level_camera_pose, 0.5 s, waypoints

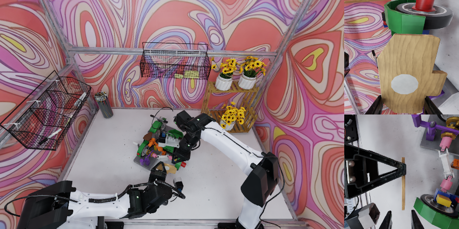R 25 630 330, -45 87 -19, 17 29 94, 22. L -38 686 316, 15 31 94, -16 94 -29, 47. Camera 818, 2 72 70, 100 -2 0
R506657333455587481517529594022 L490672329515531594484594471047

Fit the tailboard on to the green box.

L492669329518528594490596473002
